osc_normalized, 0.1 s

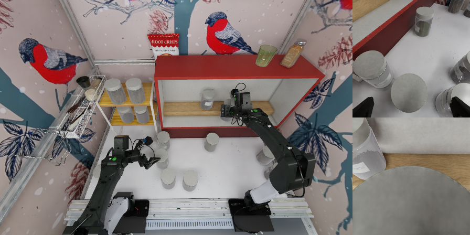R 453 -245 271, 77 -1 -64, 0 -100 2, 80. L 226 179 193, 43 -74 -51, -86 -51 1, 92. Camera -123 66 883, 65 0 -76, -1 -100 0

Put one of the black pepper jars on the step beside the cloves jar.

[0.084, -0.016, 0.007, 0.003, 0.001, -0.007, -0.60, 0.000, 0.000, 0.000, 0.000, 0.000, 0.000, -1.00]
